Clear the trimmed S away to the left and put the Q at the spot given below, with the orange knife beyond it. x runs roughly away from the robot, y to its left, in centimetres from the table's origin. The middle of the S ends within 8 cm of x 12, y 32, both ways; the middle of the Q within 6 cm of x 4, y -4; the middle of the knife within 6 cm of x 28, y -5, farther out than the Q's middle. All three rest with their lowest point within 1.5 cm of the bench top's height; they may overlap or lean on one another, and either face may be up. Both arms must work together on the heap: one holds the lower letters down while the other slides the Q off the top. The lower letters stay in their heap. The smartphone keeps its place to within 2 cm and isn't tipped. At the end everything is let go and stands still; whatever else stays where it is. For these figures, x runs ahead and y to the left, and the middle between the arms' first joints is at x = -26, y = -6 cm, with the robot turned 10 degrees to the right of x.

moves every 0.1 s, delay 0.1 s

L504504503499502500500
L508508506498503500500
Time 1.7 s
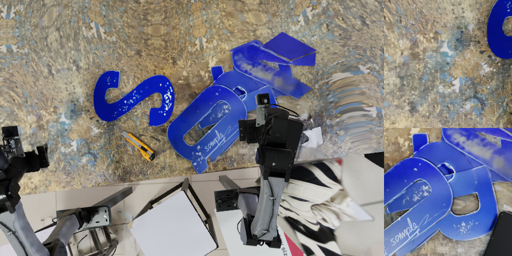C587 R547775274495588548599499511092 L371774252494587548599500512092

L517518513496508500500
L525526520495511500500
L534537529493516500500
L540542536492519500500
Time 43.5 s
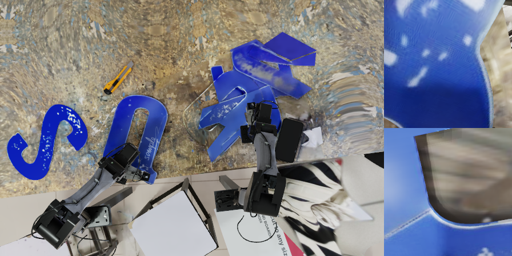C587 R553852266499600502599501513000 L428853231497600495473494404056

R500505504 L500493509505499498490
R500505504 L500493508505499498523
R500505505 L500492509505499498523
R500505504 L500492509505499498518
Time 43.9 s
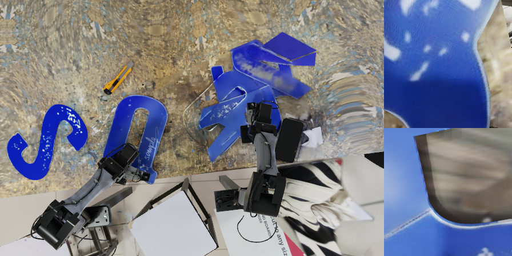C587 R553852266499600502599501513000 L428853231497600496473495404068

R500505504 L499492507504499498500
R500505504 L498492506504499499500
R500505504 L498492505503499499500
R500505504 L499493504
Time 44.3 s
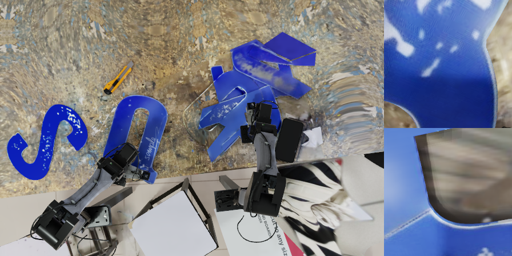C587 R553852266499600502599501513000 L428852232499600498474497404077

R500505504 L499495503
R500505504 L499497501
R500505504 L499498500
R500505504
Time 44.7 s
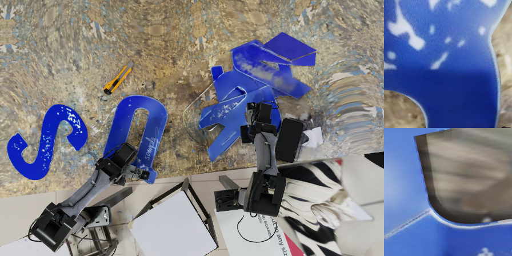C587 R553852266499600502599501513000 L428851233500600500474500403077

R500505504
R500505504
R500505504
R500505504
R500499504 L499494499
R500494504 L499489499
R500480504502501500540 L500475500500501501514
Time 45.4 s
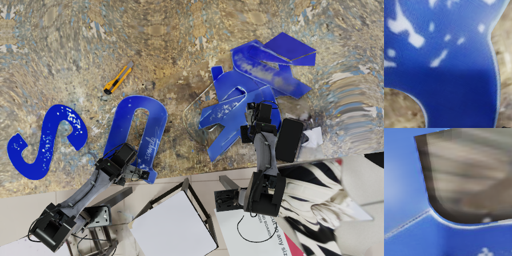C587 R553852266499600502599501513000 L428851233499600500474500403077

R500465504502501500540 L501462501500501500514
R501453502503501500540 L500455500500501500508
R500444498503501500540 L497456495
R499448491502500500540 L492465489
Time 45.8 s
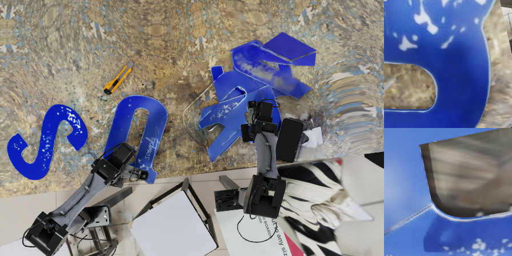C587 R553846267499600504599501513056 L429840234501600502474502403091

R497456484499501500526 L490472487497501502500
R497467483498501501510 L492480489497501502500
R498472486 L495485493
R499477491 L498490497
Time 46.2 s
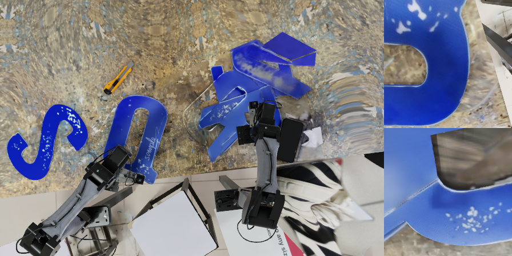C587 R553838265499600505599501513091 L426832231500600501474501403091

R499479495 L500494499
R500481498 L501495501
R500481499 L502495502
R500481500 L503495503
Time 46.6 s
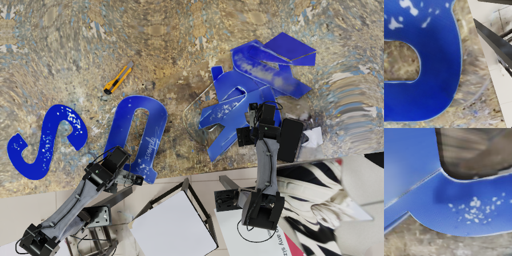C587 R553837263498600503599501513091 L425831230498600499474499403091

R500481500 L503495503
R500484500 L503496503
R500491498 L501498501
R499498497
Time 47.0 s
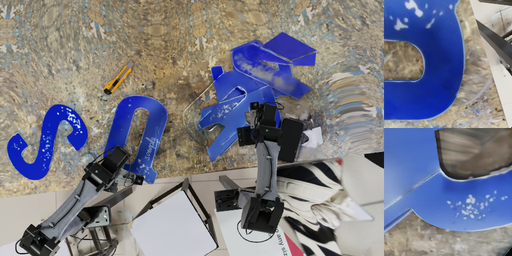C587 R553832264499600506599500513091 L426830230499600500474500403091

R499501497
hold
hold
hold
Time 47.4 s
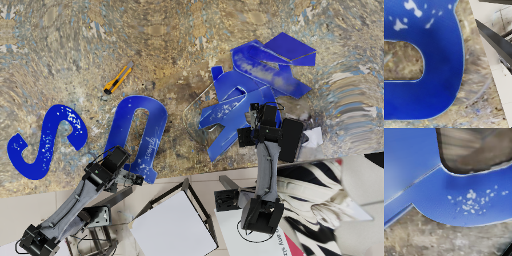C587 R553832263499600505599501513091 L426830230499600500473500404091

hold
hold
hold
hold
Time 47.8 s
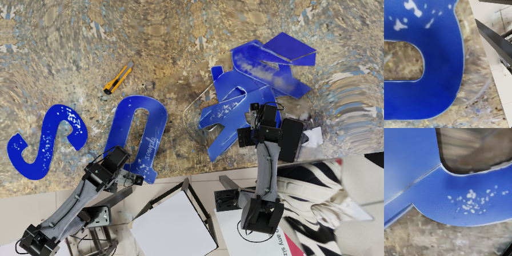C587 R553832263499600505599501512091 L426830230499600500473500404091

hold
hold
hold
hold
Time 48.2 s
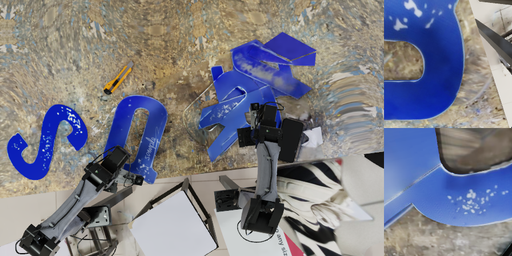C587 R553832263499600505599501512091 L426830230499600500473500404091

hold
hold
hold
hold
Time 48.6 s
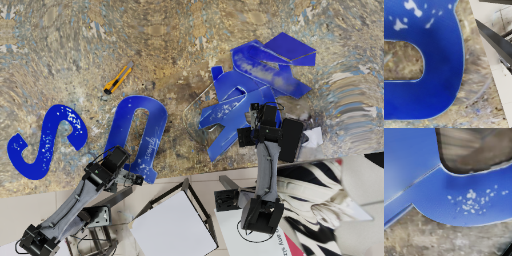C587 R553832263499600505599501512091 L426830230499600500473500404091

done
